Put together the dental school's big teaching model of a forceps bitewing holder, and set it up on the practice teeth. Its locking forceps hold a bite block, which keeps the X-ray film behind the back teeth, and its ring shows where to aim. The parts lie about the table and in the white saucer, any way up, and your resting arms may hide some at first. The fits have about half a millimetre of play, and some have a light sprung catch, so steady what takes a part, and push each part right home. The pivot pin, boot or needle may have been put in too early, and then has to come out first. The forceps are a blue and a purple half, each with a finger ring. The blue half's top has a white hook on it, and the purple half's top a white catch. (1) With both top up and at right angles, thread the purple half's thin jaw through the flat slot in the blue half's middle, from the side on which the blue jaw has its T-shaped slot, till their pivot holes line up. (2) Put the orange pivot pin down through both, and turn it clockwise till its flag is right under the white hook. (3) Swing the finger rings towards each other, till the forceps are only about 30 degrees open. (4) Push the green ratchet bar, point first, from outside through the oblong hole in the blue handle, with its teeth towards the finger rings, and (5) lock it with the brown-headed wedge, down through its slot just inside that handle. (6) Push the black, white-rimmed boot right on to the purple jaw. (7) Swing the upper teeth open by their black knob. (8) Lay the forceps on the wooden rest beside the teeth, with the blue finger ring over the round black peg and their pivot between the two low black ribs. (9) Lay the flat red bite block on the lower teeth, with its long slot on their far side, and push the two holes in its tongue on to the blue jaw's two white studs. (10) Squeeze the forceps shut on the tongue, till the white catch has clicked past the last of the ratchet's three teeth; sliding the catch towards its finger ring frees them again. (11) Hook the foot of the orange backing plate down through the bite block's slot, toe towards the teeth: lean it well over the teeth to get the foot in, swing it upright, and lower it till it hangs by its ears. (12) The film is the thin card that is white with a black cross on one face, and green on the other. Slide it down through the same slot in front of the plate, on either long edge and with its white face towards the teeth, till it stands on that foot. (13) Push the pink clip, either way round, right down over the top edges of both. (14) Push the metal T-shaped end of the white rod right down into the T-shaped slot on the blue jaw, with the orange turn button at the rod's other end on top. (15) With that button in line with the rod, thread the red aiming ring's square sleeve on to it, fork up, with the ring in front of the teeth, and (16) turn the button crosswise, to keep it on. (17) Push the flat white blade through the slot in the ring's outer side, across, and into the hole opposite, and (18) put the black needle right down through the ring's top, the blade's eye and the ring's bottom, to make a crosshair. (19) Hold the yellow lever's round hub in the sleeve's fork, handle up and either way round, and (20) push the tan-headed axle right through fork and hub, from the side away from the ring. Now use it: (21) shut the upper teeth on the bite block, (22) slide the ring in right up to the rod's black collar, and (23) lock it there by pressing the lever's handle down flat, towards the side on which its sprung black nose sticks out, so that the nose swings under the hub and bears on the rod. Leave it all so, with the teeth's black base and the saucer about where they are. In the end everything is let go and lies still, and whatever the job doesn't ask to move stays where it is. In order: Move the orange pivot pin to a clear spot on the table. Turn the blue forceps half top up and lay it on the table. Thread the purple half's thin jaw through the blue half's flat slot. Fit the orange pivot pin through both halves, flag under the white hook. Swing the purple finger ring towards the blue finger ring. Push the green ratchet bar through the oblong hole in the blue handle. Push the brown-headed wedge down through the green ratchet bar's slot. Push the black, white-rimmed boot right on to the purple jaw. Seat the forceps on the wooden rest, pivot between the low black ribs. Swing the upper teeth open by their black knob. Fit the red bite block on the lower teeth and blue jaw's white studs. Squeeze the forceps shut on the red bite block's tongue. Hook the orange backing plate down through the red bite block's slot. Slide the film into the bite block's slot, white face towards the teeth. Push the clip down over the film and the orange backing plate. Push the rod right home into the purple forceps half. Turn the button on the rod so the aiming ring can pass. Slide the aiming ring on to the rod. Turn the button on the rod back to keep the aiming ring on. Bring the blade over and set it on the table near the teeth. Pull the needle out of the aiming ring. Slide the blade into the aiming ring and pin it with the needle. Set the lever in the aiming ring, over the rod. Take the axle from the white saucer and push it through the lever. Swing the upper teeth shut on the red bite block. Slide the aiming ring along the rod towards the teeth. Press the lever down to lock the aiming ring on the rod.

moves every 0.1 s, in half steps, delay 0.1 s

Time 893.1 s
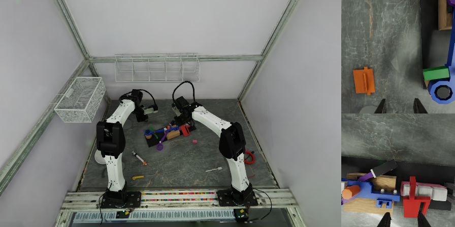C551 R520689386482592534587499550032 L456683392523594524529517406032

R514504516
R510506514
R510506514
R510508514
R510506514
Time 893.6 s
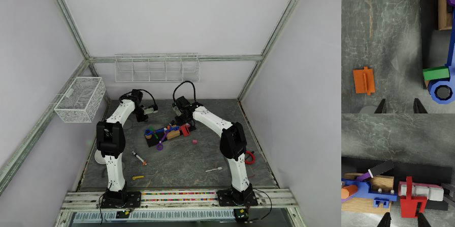C551 R521688387482592534586498550032 L456683392523594524529517406032

R510508511
R506508506
R502508501
R501506498
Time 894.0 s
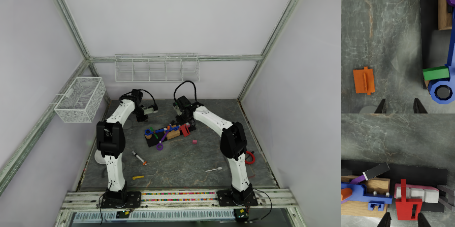C551 R522689388482592536587497550032 L456683392523594524529517406032

R499506497
R499506497
hold
hold
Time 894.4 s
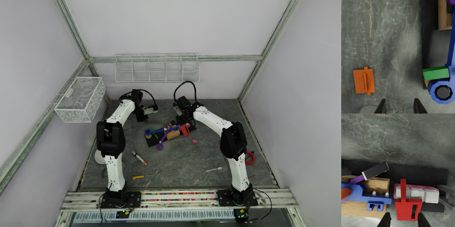C551 R522689388483592536587497550032 L456683392523594524529517406032

hold
R496516507
R493526515502498501500
R490536520
R491542518
R495548516
R497550512
